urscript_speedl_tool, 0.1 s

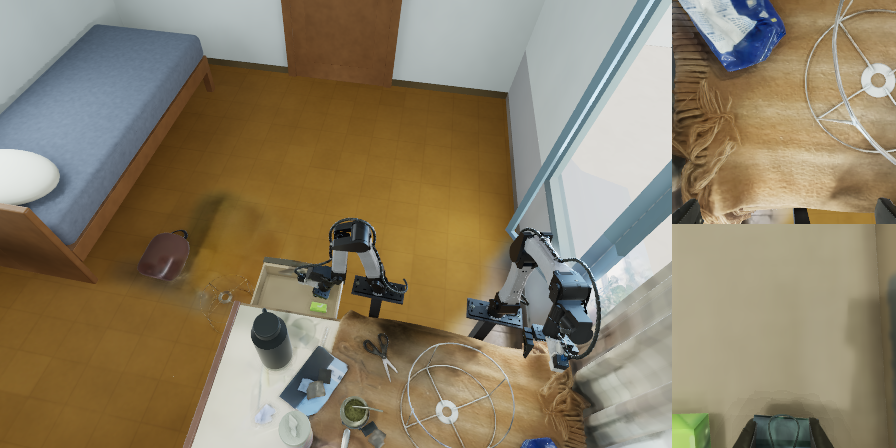R -84 1594 802, -39 91 10, 25 -1 97, 27. L 605 1196 390, -10 88 -46, -97 1 23, 93. Camera 1500, 0 81 59, 100 0 0

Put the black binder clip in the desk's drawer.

speedl(in_tool([0.000, 0.000, 0.000, 0.00, 0.00, 0.00]), a=5) # right
rq_move(193) # right
speedl(in_tool([0.000, 0.000, 0.000, 0.00, 0.00, 0.00]), a=5) # left
rq_move(0) # left
